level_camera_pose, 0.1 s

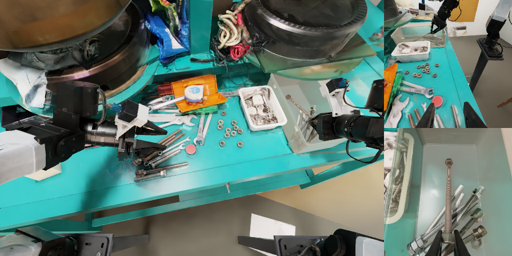R 361 482 279, -9 80 59, 99 0 17, 16. L -74 405 187, 95 31 2, 2 -2 -100, 37. Camera 551, 0 88 47, 100 0 0
R590620320491580559599500517016 L482601297595531502502498400037

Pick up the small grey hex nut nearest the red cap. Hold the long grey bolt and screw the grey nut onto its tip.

R589620319490581558599500517000 L482601297595531502502498400038
